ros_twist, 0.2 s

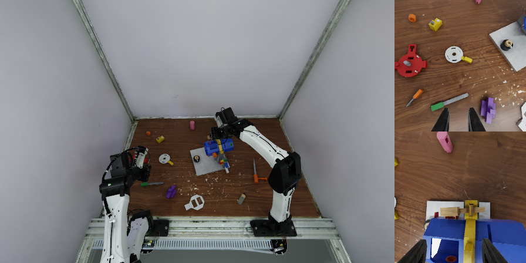R 431 -45 201, 47 31 -83, 27 -94 -20, 64. L 221 304 223, 66 -18 -73, -24 -97 2, 23. Camera -130 49 910, 64 2 -77, 0 -100 -2

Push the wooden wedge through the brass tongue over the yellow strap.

right_twist: {linear: {x: 0.017, y: 0.009, z: -0.030}, angular: {x: 0.00, y: 0.00, z: 0.00}}
right_gripper: {position: 0.064}
left_twist: {linear: {x: 0.000, y: 0.000, z: 0.000}, angular: {x: -0.01, y: 0.00, z: -0.01}}
left_gripper: {position: 0.022}
